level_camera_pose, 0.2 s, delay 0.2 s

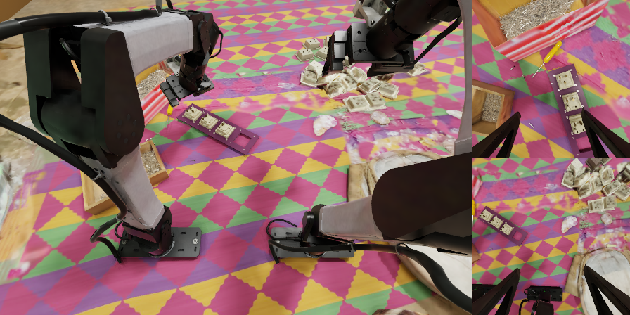R 231 249 365, -3 89 46, 100 2 3, 92. L -149 413 470, -34 89 31, 76 6 65, 87. Camera 560, 1 85 53, 100 -1 0
R558562341497589546600502503092 L463603367466589531576506565087

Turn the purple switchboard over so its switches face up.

L467609375459586530560501580087
